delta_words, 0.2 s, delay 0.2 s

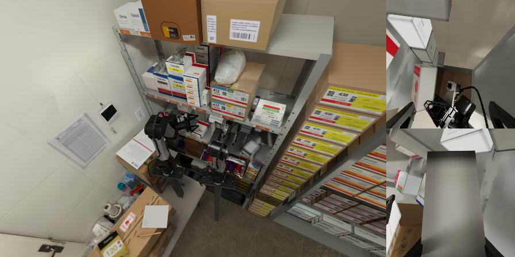R 71 986 703, -46 61 65, 77 64 -6, 55. L -69 911 777, 93 10 36, 4 -99 15, 92. Camera 1078, -8 78 61, 99 11 0

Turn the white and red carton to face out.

R left 36 up 44 away 24 tipaway 2 cw 4 tipleft 23 close 4 L down 2 away 1 tipaway 0 open 1
